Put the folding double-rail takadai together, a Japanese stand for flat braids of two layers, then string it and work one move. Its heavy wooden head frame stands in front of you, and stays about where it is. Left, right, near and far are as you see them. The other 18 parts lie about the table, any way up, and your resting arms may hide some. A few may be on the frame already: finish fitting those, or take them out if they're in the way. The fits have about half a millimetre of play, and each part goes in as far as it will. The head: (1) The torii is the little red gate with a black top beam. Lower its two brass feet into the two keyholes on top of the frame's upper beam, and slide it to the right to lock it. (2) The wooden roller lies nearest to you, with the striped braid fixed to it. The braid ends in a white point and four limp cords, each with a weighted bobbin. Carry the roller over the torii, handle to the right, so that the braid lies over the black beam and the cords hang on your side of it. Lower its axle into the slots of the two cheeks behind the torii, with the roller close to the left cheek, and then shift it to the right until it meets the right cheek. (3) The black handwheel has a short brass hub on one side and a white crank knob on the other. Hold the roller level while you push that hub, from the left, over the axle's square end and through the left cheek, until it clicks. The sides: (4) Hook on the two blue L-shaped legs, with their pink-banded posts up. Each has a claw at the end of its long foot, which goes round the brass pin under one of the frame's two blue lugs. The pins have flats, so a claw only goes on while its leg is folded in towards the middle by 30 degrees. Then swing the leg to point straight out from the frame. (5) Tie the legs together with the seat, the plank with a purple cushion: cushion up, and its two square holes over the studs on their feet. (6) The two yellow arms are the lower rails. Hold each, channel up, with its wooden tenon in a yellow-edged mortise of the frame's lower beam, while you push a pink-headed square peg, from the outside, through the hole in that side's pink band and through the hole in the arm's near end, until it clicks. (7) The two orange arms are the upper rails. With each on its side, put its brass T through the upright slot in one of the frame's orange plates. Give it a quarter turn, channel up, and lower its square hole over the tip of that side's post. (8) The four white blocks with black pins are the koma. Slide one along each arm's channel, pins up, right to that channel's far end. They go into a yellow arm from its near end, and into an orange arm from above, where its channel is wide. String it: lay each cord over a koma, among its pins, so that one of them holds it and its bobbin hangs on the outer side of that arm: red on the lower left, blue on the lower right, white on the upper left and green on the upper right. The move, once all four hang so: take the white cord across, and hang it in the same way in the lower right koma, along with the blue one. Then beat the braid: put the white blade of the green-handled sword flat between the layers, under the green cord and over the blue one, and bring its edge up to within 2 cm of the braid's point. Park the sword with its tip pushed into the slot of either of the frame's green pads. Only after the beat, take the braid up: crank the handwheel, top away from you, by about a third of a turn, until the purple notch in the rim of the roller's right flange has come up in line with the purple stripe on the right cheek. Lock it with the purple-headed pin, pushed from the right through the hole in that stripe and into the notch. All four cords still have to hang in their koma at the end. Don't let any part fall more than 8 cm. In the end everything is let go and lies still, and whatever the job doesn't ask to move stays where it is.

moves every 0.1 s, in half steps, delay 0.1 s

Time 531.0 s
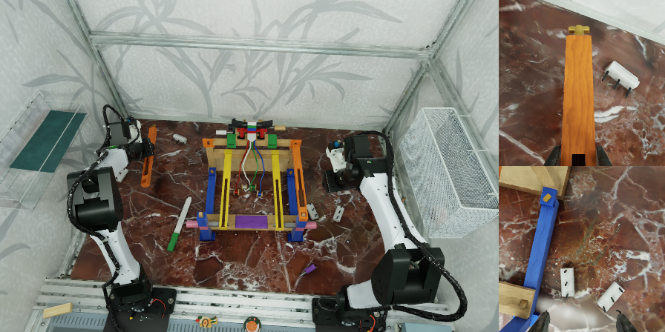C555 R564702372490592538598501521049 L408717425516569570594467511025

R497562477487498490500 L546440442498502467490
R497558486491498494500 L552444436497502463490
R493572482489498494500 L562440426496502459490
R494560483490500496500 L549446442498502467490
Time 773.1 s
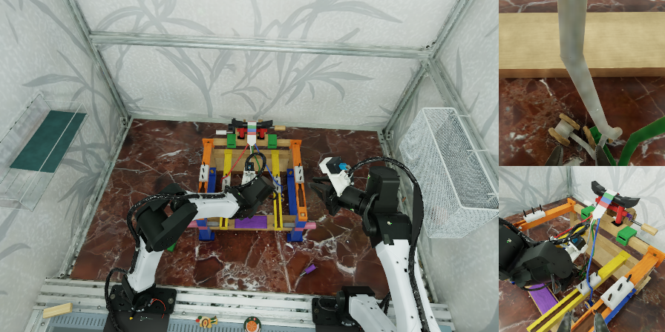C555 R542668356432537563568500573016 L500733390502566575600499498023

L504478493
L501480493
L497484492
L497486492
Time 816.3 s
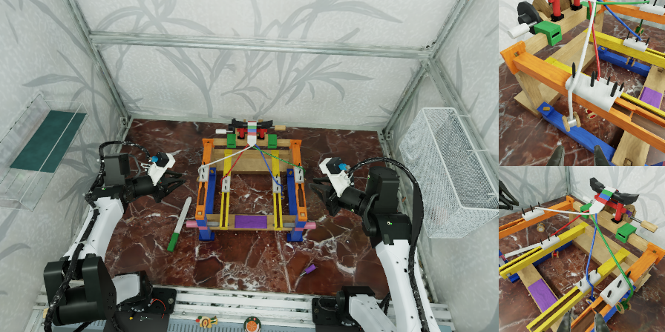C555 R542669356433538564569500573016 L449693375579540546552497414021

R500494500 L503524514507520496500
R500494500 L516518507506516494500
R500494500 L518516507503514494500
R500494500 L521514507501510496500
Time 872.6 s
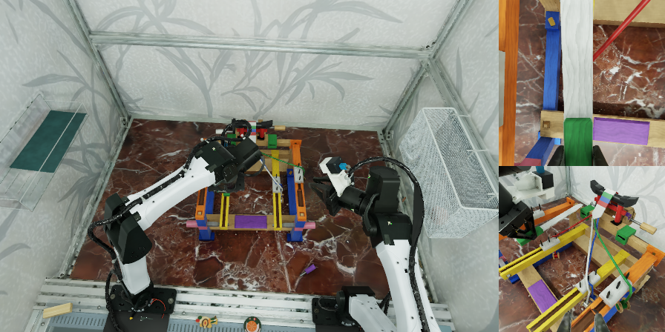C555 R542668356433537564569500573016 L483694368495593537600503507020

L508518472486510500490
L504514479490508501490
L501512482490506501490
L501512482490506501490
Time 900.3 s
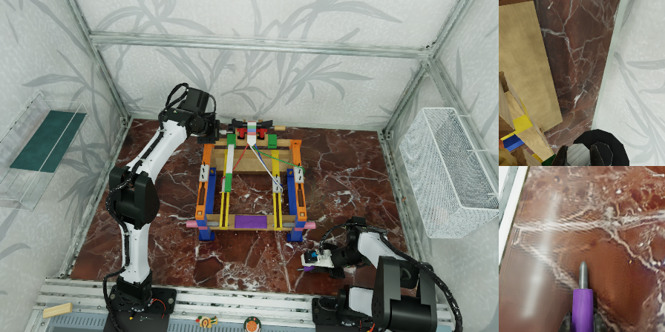C555 R549740318438579497493498600015 L475695424537578551499445584015

L499494496
L499494496
L499494496
R499500496 L500492497
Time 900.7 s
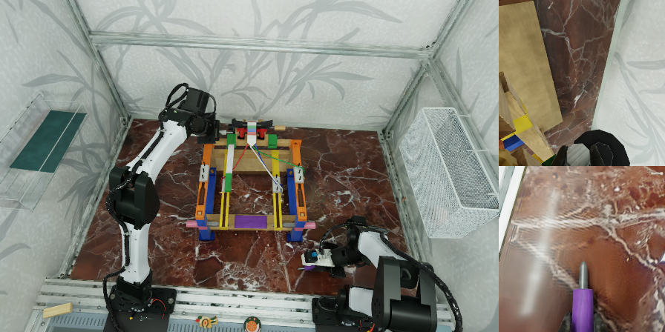C555 R550740319439579497493498600015 L475695424537578551499445584015

R499500496 L500492497
R499500496 L500494497
R499500496 L500492497
R499500496 L500492497
R499500496 L500492497
R497500497 L500492497
R497500497 L500492497
L500494497
L500492497
L500492497
L500492497
L500494497
L500492497
L500492497
R499470499 L500492497
R499442499 L500494497
R501402510504502501500 L500492497
R504380518507502501500 L500494497
R504366518506502503500 L500494497
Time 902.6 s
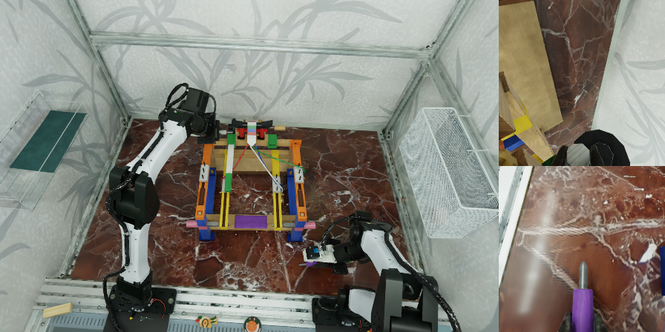C555 R550728322439580502493493600015 L475695424537578551499446584015

R504360518504502504500 L500492497
R503360525504502504500 L500494497
R500360531507500504500 L500492497
R496364541507500507500 L500494497
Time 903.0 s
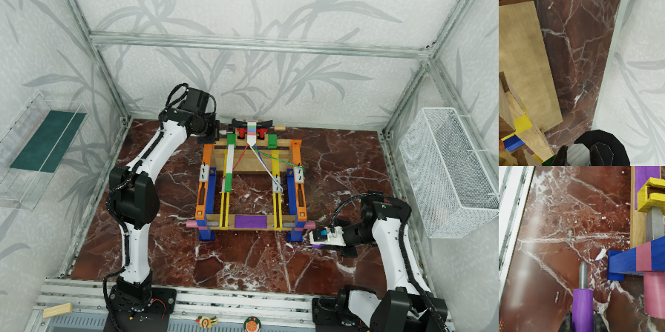C555 R552706329440580508494486599015 L475695424537578551499446584015

R495370551506500508500 L500494497
R490380567507500510500 L500494497
R486388579507500510500 L500492497
R481410579507500510500 L500494497
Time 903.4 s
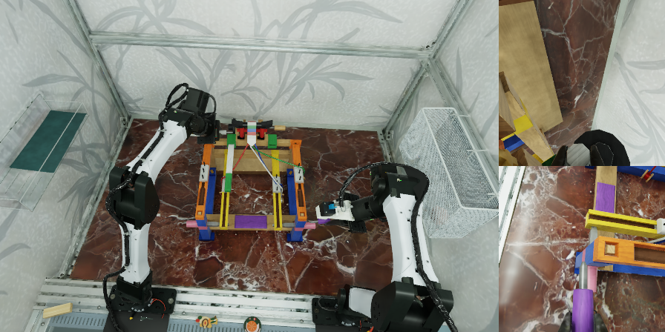C555 R553686341440579513494480598015 L475695424537578551499446584015

R479430578507502510500 L500494497
R478444574507502510500 L500494497
R482458555506502508500 L500494497
R482462561510502507500 L500492497
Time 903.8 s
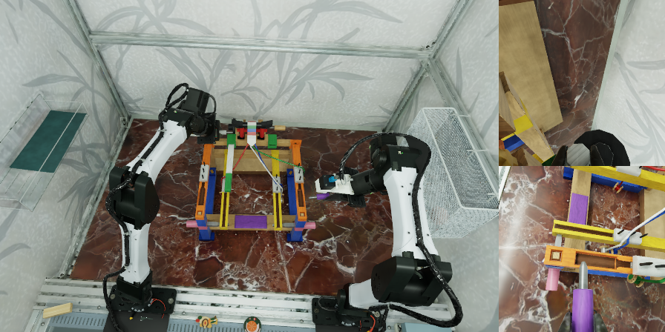C555 R552678353439578515494477597015 L475695424537578551499446584015

R480464568513502507500 L499494499
R478458585517502508500 L499494499
R482466572516502507500 L499492499
R482468575518504507500 L499494499
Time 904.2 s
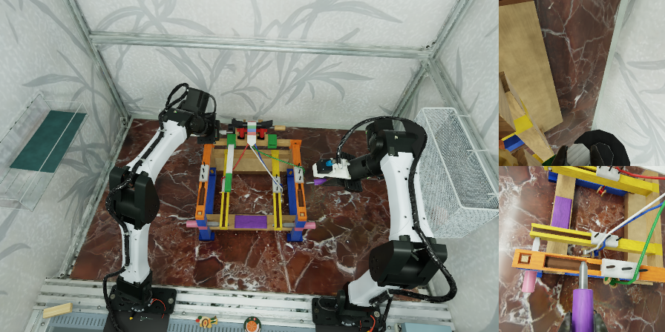C555 R550674363438577517495475597015 L475695424537578551499446584015

R482468584523504506500 L499494499
R481462599528504506500 L499494499
R483468585525502506500 L499494499
R483472588527504504500 L499494499
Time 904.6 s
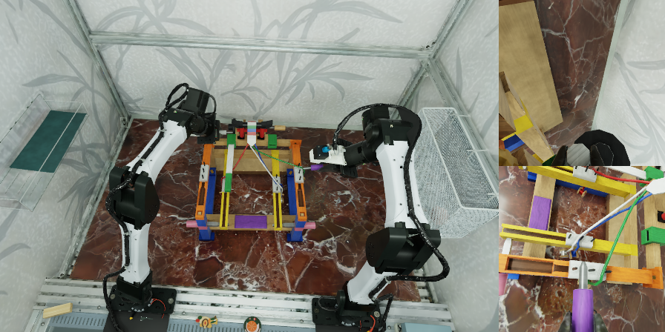C555 R549672373438575523497468595015 L475695424537578551499446584015

R482472592530504504500 L500494497
R481468608535504504500 L500492497
R485472592531504503500 L499494499
R488478595533504501500 L499494499
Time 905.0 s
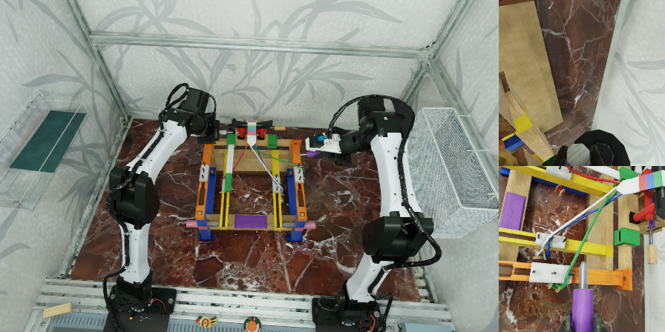C555 R547671385438572530498461592015 L475695424537578551499446584015

R486480599537504500500 L500494497
R484482613542506500500 L499494499
R488482598537506500500 L499494499
R488488598538506498500 L499494499
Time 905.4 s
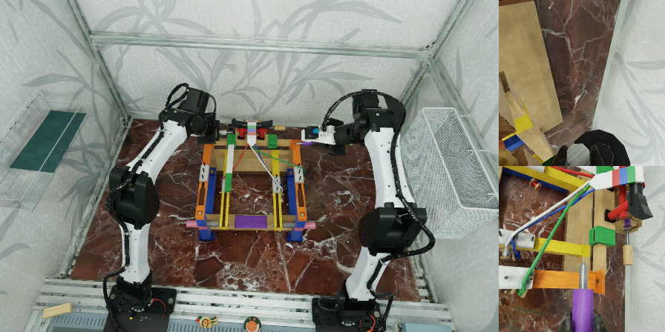C555 R545672396438569537499452588015 L475695424537578551499446584015

R489496602537506497500 L499494499
R486500602537506497500 L499494499
R483518602533506498500 L499494499
R482526600531506500500 L499494499
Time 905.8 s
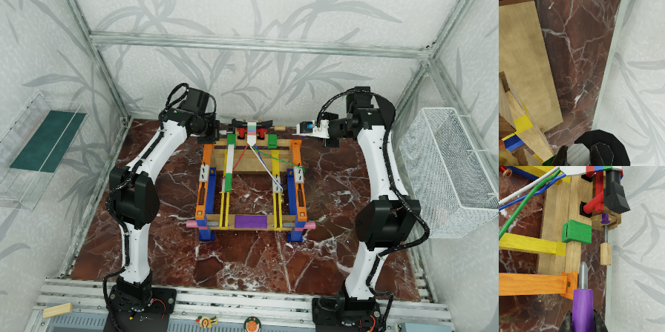C555 R544676406439566544500444583015 L475695424537578551499446584015

R481528596531506500500 L499494499
R481524591531504500500 L499494499
R483506571528504500500 L499494499
R480498562525504500500 L499494499
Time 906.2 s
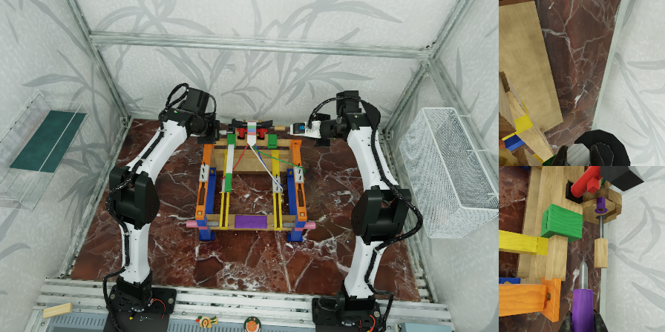C555 R542685415440564548500440580015 L475695424537578551499446584015

R476496552523504500500 L499494499
R475498548521504501500 L500496497
R475502543518502501500 L501496499
R479500541516504501500
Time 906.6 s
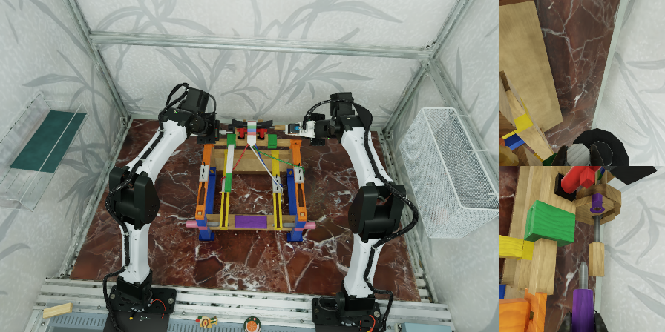C555 R539688418440563550500438579015 L475695424537578551499446584015

R482492538517504500500
R483488534517504500500
R482486533518504501500
R482488533517504503500
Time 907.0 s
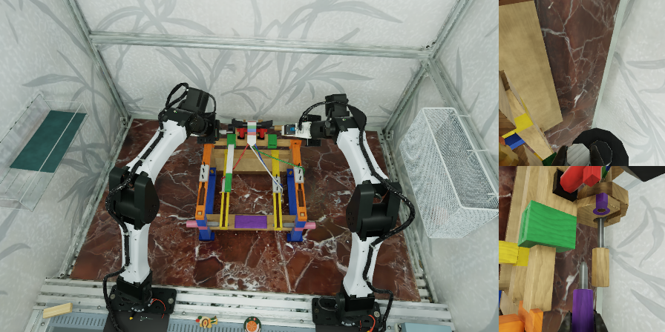C555 R536690420441563550500438578015 L475695424537578551499445584015

R483486531516504501500
R486482531516502501500
R487482530516502501500
R489478531517502503500
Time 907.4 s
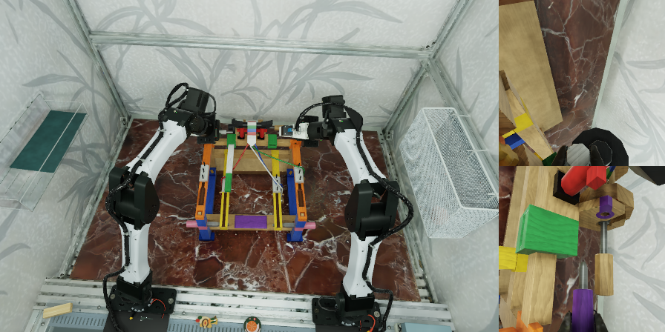C555 R535692420441564549500439579015 L475695423537578551499445584015

R489474531518502501500
R490472530518502501500
R490472530518502501500
R492470528518502501500
R492472528518504501500
R492472528518504501500
R492472528518502501500
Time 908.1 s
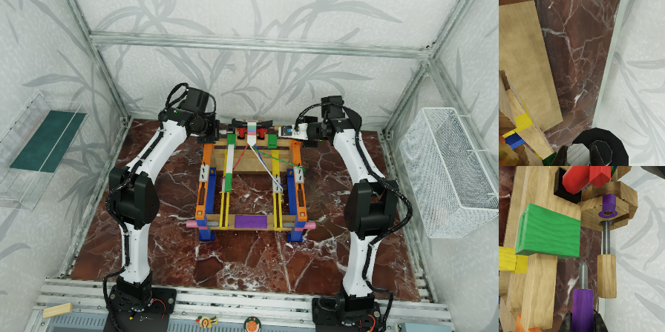C555 R535693421441564550500438579015 L475695423537578551499446584015

R492472528517502503500
R493472527517502503500
R493472527517502503500
R493472527517502503500
R493472527517502503500
R492472525517502503500
R493474524517502503500
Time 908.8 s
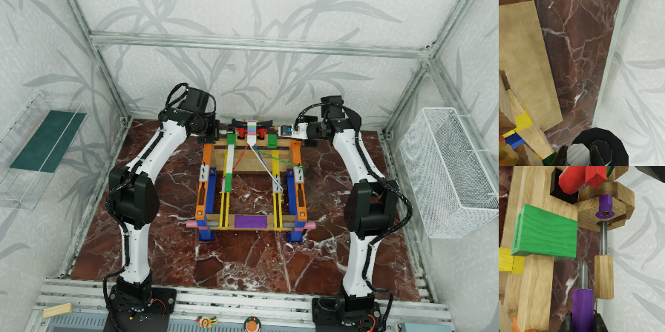C555 R535692421441563551500437578015 L475695423537578551499446584015

R493478521513502501500
R496482518511502500500
R496484516510502501500
R497484514510502501500
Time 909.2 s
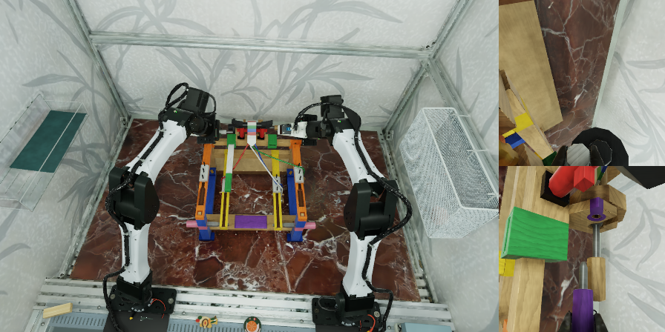C555 R534691422441562552501436577015 L475695423537578551499445584015

R497482514511500500500
R497484514511500500500
R497484514511500500500
R497484514510500501500
R497484514510500501500
R497484514510500501500
R497484514508500500500
R497484514508500500500
R497484511508500500500
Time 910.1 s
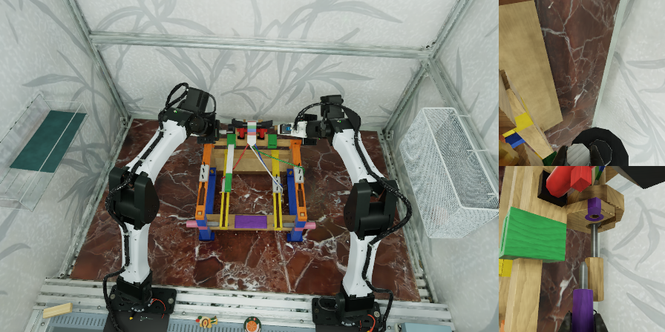C555 R534691423441561552501436577015 L475695423537578551499445584015

R499484510508500500500
R499484510508500500500
R499484510508500500500
R499484510508500500500
R499484510508500500500
R497484508508500500500
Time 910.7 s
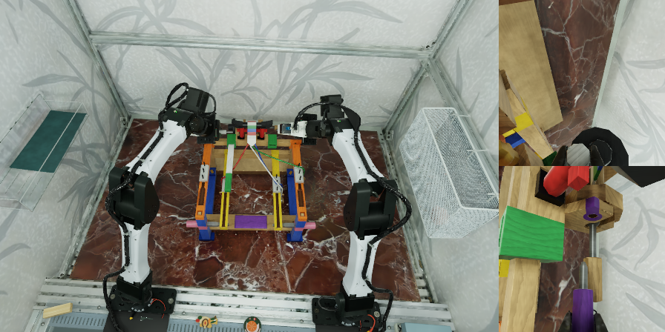C555 R534691423441561553501435576015 L475695423537578551499445584015

R497488506506500500500
R499490504
R499492501
R499492501
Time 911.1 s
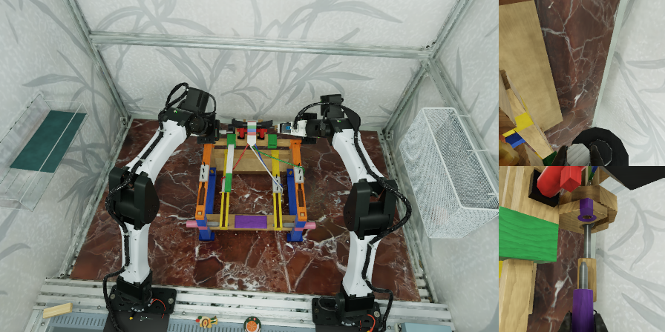C555 R534690424441560554501434575015 L475695423537578551499446584015

R499492501 L500494500500502500508
R499492501 L500488500
R499492501 L500484503
R499492501 L500486503
R499492501 L500492506
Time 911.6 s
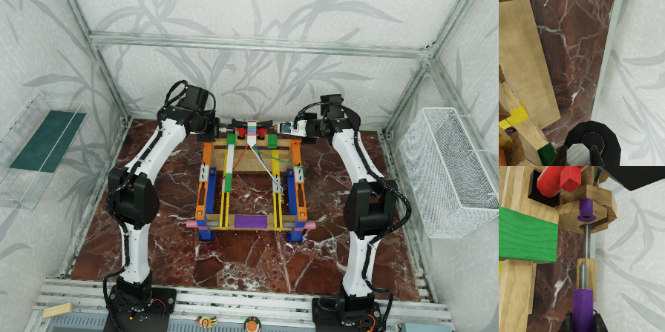C555 R534690424441560554501434575015 L475691424538577552499444583016

R500494500 L500496508
R501496501 L500492511
L503490514
L503488517
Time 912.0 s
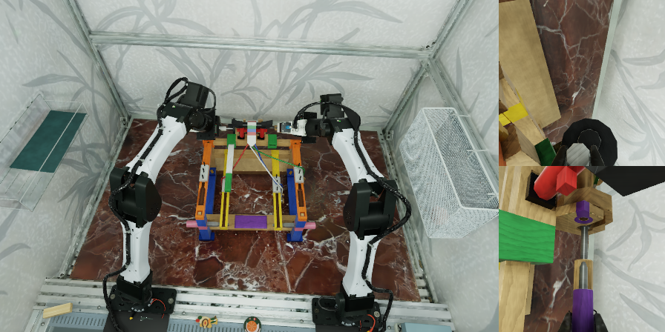C555 R534689424441559554501433574015 L475691424537578550500446584016

L504486521
L506486525
L504486530504502496500
L506488534507502496500
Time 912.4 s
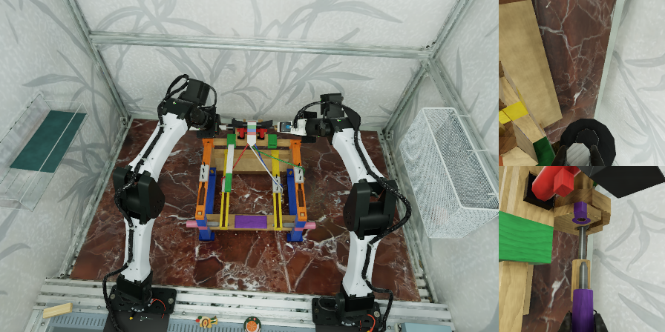C555 R534689424441559555501433574015 L475690425536580548501448586016

L506490537507500496500
L504492541508500494500
L506494545510500493500
L504500547510500493500
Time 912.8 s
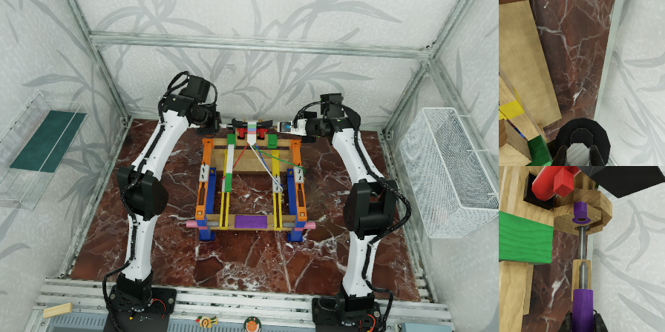C555 R534689424441559555501433574015 L475689426536581547502449586016

L504504549510500493500
L504510549510500493500
L506514551510500493500
L506516548508500494500
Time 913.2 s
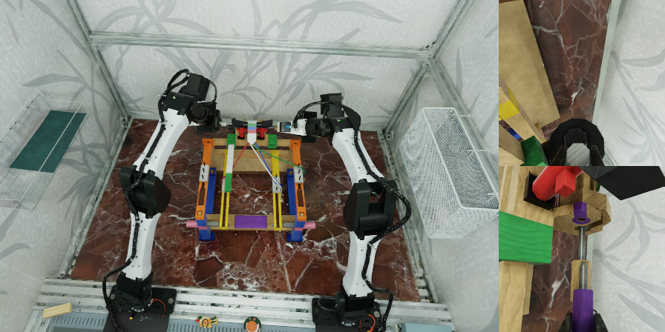C555 R534689424441559555501433574015 L475688427537580547502449586016

L504516547508498494500
L506516542508498494500
L504518541508498494500
L504518541508498494500
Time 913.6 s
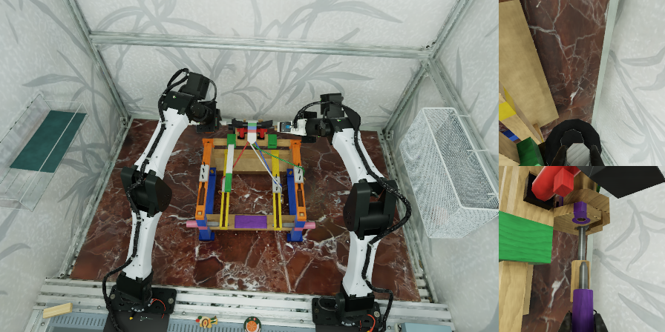C555 R534689424441559555501433574015 L475688428537580547502449586016

L504518541508498494500
L504518541508498494500
L504518541508498494500
L504516538508498494500
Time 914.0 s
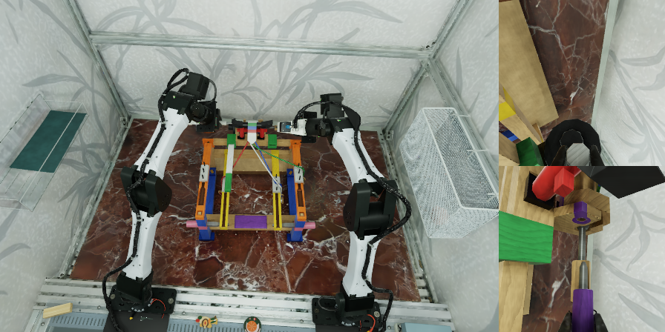C555 R534689424441559555501433574015 L475688429537580547502448585016

L506516534507498496500
L504514524
L504512518
L504512516
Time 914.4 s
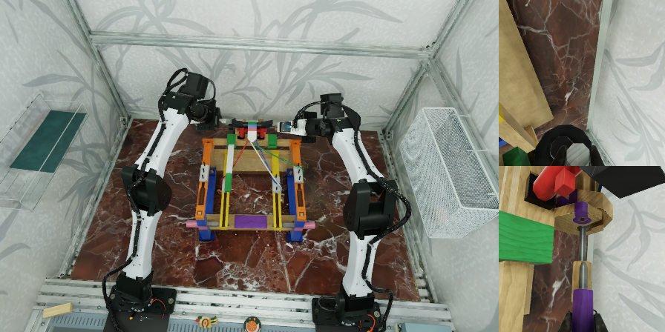C555 R534689424441559554501433574015 L475689431538578549501447585016

L504512516
L504512516
L504512516
L504510516
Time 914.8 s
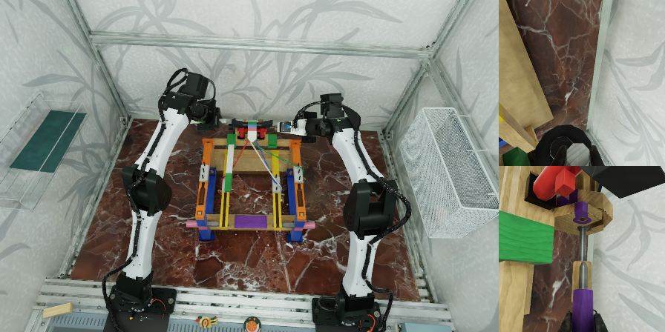C555 R534689424441559554501433574015 L475689431539578549501446584016

L504510516
L504510513
L504510513
L504508510
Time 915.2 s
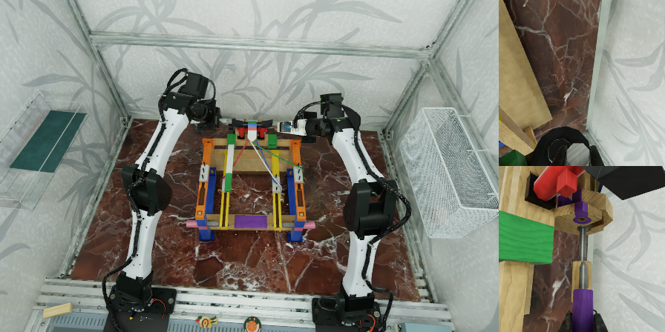C555 R534689424441559554501433574015 L475689432539578549501446584016

L504508510
L504508510
L504510510
L504508510
L504508510
L504508510
L504508510
L504508510
L504508510
L504508510
L503508508
L503508508
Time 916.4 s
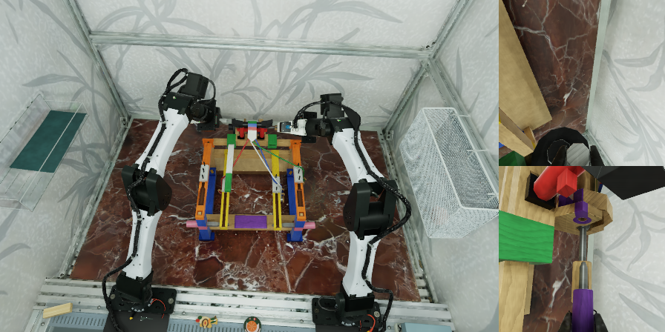C555 R534689424441559554501433574015 L475689432539578550501446584016

L503508508
L503508508
L504508507
R493500499 L504510510
R489500500 L503512511
R484500499501500501500 L504514513
R479500499 L504516513
R475498500 L504518513
